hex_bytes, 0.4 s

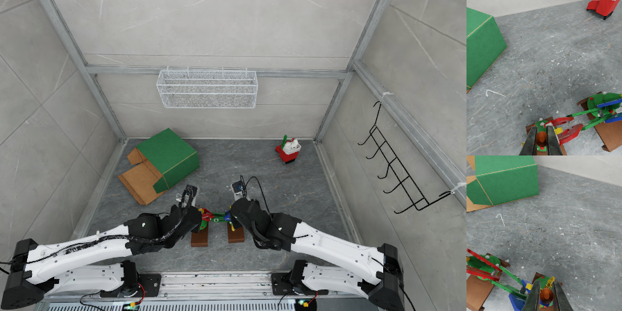R 25 669 341, -35 58 73, 91 1 42, 11. L -117 672 327, 26 60 76, 95 0 -32, 11. Camera 876, 2 76 65, 100 -2 0

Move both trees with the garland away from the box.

78E8097687D77EE816FFF7C983D7BD7D97ED818FFF
